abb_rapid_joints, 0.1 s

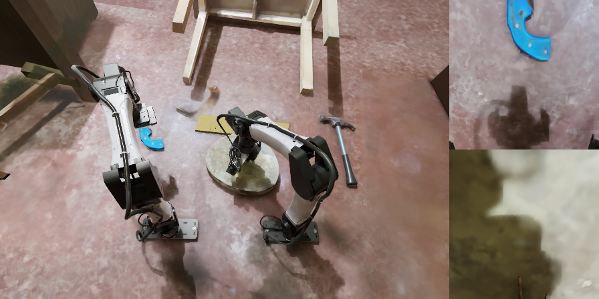R joints 34 100 72 -61 1 -116, 262 -48 77, 2 1 -100, 49 87 2, 21. L joints 20 89 97 -85 0 0, 287 325 243, 21 9 -97, 34 -94 -1, 90. Camera -162 40 915, 48 -1 -88, 2 -100 2
T_ROB_R: MoveAbsJ [33.7,99.8,71.6,-61.0,0.8,-116.3], vmax, fine, tool0;
T_ROB_R: g_MoveTo 20.9;
T_ROB_L: MoveAbsJ [19.7,89.3,97.2,-85.1,0.0,0.1], vmax, fine, tool0;
T_ROB_L: g_MoveTo 90.5;

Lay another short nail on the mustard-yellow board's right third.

T_ROB_R: MoveAbsJ [33.6,101.3,69.7,-60.1,0.9,-116.4], vmax, fine, tool0;
T_ROB_R: g_MoveTo 20.6;
T_ROB_L: g_MoveTo 91.5;
